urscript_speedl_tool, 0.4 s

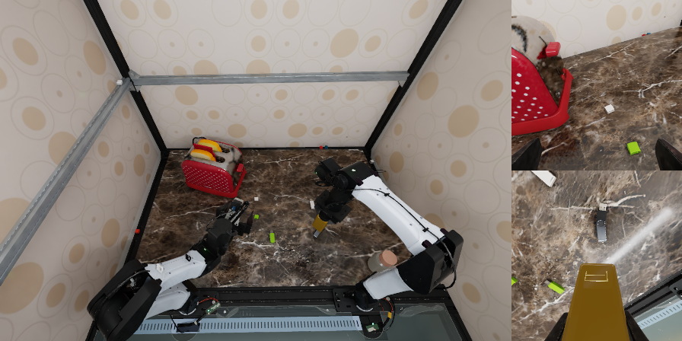R 244 687 341, -7 100 -1, 69 4 -73, 41. L -62 742 401, 33 27 90, 92 10 -37, 94. Camera 873, 0 78 63, 100 0 0

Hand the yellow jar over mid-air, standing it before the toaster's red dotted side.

speedl(in_tool([-0.120, -0.147, 0.015, -0.01, -0.04, -0.25]), a=5) # right
rq_move(255) # right
speedl(in_tool([0.051, 0.218, -0.084, -0.46, 0.19, 0.12]), a=5) # left
rq_move(0) # left
